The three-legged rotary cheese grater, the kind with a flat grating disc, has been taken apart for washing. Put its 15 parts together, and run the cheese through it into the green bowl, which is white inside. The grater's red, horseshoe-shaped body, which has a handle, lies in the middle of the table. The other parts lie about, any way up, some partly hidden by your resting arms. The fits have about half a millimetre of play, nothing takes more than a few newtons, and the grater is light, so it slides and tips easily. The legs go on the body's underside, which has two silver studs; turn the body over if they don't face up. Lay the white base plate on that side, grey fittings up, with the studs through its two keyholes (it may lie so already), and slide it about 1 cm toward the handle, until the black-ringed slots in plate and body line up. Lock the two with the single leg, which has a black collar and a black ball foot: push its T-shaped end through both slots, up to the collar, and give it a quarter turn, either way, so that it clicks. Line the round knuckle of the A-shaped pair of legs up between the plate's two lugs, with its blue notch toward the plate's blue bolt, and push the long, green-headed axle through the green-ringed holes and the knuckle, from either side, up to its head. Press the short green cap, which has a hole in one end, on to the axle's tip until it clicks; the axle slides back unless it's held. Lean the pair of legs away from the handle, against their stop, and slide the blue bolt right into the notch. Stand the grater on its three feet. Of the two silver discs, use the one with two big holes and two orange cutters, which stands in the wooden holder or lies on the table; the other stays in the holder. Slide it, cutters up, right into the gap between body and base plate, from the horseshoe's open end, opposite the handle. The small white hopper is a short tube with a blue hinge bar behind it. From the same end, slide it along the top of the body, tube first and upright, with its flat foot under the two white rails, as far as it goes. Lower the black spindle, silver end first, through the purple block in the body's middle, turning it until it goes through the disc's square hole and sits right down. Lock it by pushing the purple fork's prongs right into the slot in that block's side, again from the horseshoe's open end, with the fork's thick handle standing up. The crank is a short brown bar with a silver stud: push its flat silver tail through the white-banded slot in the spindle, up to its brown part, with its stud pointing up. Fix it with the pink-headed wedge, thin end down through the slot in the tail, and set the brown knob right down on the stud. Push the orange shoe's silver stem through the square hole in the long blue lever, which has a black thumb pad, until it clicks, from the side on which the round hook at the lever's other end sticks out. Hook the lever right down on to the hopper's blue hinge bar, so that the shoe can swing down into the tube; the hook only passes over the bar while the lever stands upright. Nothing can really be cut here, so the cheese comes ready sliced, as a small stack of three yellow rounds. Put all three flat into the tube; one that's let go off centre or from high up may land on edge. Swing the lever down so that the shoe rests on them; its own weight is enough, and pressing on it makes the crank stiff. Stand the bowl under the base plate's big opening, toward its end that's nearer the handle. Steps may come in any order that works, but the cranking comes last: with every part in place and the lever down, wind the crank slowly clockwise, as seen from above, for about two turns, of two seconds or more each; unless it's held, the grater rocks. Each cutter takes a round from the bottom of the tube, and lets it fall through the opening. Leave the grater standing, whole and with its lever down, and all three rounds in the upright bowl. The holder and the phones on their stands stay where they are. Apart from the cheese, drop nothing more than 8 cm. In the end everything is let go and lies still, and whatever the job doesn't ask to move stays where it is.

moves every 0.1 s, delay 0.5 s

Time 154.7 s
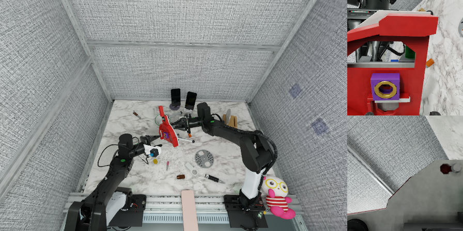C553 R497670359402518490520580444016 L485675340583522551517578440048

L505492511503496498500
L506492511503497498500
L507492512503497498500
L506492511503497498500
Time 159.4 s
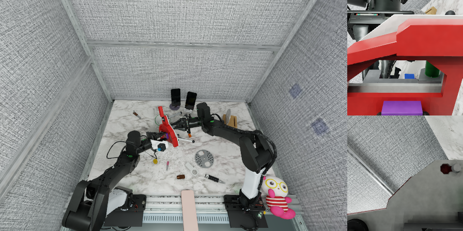C553 R496670359402518489521580443016 L491674347581518556521580444030

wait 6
R500499500500500500514
R500499500500500500514
R500499500500500500512
L500496500
R504501500 L500496501
R507500500 L501496500
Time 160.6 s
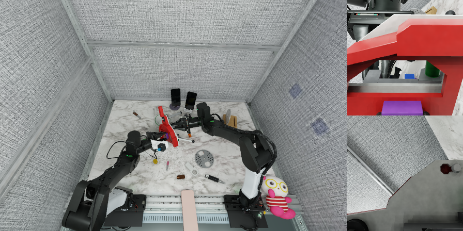C553 R496670359402518490521580444017 L491674347581518556521580444030

R509499499 L501496500
R512499499 L501496500
R514498499 L500496501
R516498499 L500496500
R519498499 L500496500
R521498499498502498500 L501498500
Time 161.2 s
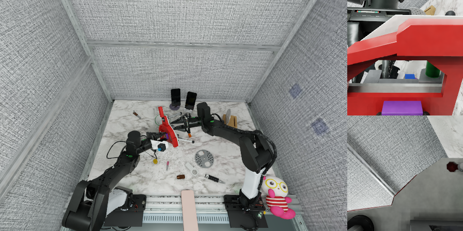C553 R496670359402517489520581445029 L490674347581519556520580443030

R519501499498502498500
R519502499498503498500
R518504500498503498500
R519504500498503498500
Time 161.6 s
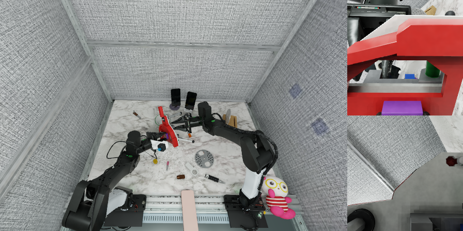C553 R498668358402516488520581445029 L491674347581518556520580444030

R518506499497502497500
R515513496495501496500 L501494501
R513518495493500495500 L501493501503500499490
R511521496491501495500 L501492501503500499490
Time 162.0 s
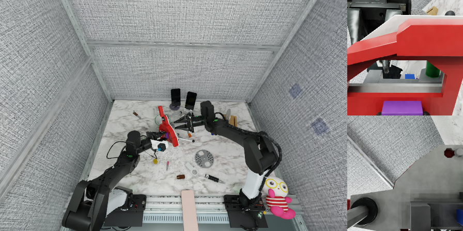C553 R502665358402516488519582446029 L491674347581518556520580444030

R509521496491501495500 L500493501503500499490
R507520496491501495500 L500493501503500499490
R506520496491501495500 L500493501503500499490
R506520496491502495500 L501493501503500499490
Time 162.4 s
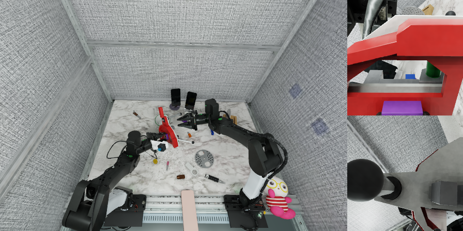C553 R505661359402514490517585450029 L490675347581521555520579442030

R506519497492502496500 L500493501
R506518497492502496500 L500495501
R504514499494501497500 L500496501
R502509500496501497500 L500497500
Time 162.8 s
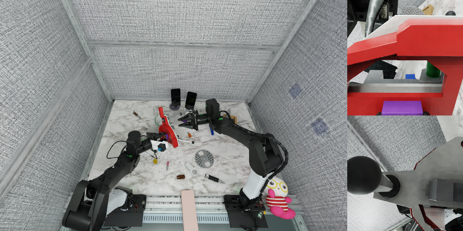C553 R506662359402514489518585450029 L490675347581520555520579442030

R501506500498501498500 L500498500
R500504500
R500502501
hold
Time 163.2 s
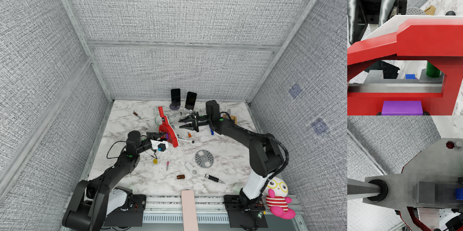C553 R507665358402516489520582446029 L491674347581519556520580443030

hold
hold
hold
hold
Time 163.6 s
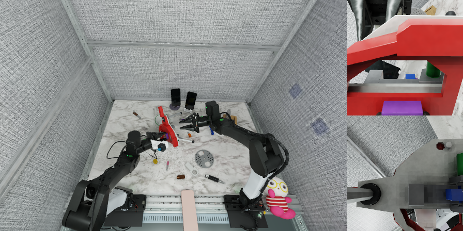C553 R508666358402518489521580444029 L491674347581519556520580444030

hold
hold
R505496501 L500497501497497500490
R510493502500501500500 L500495501494495500490
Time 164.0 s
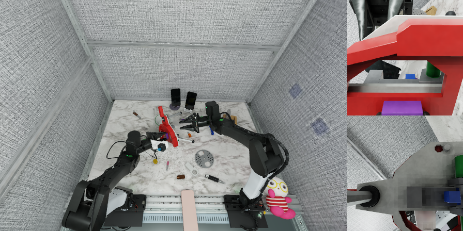C553 R508667358402518490521580444029 L490674347581518556520580444030

R516485505501504500500 L500493503490490500490
R520476506501505499500 L500495504486488501490
R526470509502508499500 L499499505482485502490
R530469513502511498500 L497505507480483502490
R524475512502509498500 L495510506482486503490
R526489514503510497500 L494512505484487503490
R529502516503511497500 L493511505485487503490
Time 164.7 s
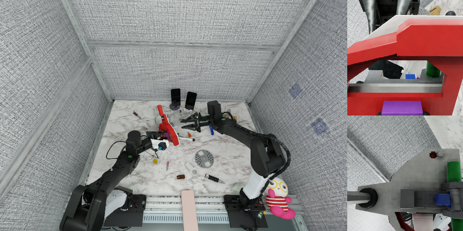C553 R512664359402519493519580443029 L491669347578519559525578443030

R536511519502514496500 L496506504485487502490
R526510514501511497500 L497501505485485502490
R513504508502506498500 L496499505484483502490
R501499503 L495500506483482502490
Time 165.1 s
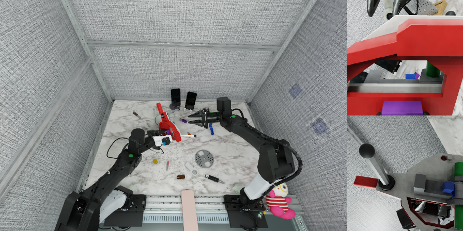C553 R520657363402520504515581444029 L492669348571528565532569436030

R499497501 L493504506481480502490
R498497500 L493509506480480503490
R498497500 L493514506479480504490
R498497500 L492516505478480505490
